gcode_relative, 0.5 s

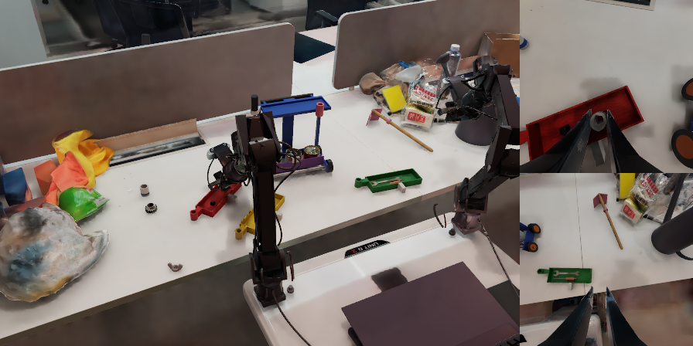R 214 -380 226, 56 -6 -82, -11 -99 0, 17. L 421 266 40, 59 20 -78, 30 -95 -2, 21. Camera -663 619 930, 73 -32 -60, -40 -92 0

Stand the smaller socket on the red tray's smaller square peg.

T1 G91 G1 X0.0 Y0.0 Z0.0 A0.0 B0.0 C0.0 S16.3
T2 G91 G1 X0.7 Y-0.2 Z0.4 A0.1 B0.1 C0.0 S4.1
